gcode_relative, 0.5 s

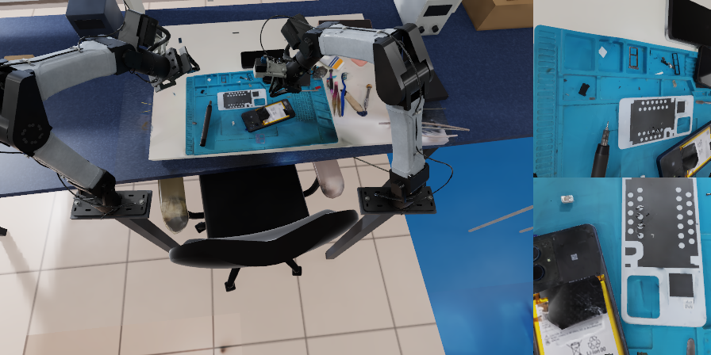R 340 -57 64, -6 57 -82, 99 11 0, 15. L 347 200 136, 44 -44 -78, 9 -84 53, 92. Camera -281 -17 815, 40 -2 -91, -2 -100 1

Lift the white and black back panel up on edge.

T1 G91 G1 X0.8 Y2.9 Z-1.2 A0.0 B0.0 C0.0 S13.9
T2 G91 G1 X0.2 Y0.1 Z0.2 A-0.1 B-0.3 C0.0 S91.8
